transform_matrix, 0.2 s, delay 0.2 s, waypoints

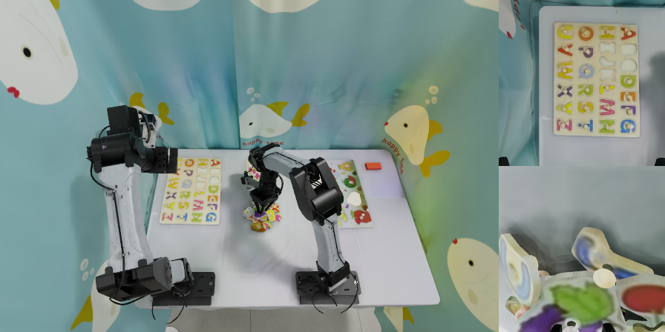R 249 -30 29, -42 11 -90, 59 -73 -36, 26. L 277 274 311, 45 1 -89, -1 -100 -2, 95. Camera -115 18 930, 52 0 -85, -1 -100 0
right matrix: 0.693 0.586 -0.420 0.249 0.679 -0.726 0.109 -0.030 -0.241 -0.361 -0.901 0.029; gripper: 0.026
left matrix: 0.892 -0.012 0.452 0.277 -0.019 -1.000 0.012 0.274 0.452 -0.019 -0.892 0.311; gripper: 0.095

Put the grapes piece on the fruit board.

right matrix: 0.706 0.590 -0.391 0.249 0.675 -0.728 0.121 -0.027 -0.213 -0.349 -0.912 0.029; gripper: 0.000
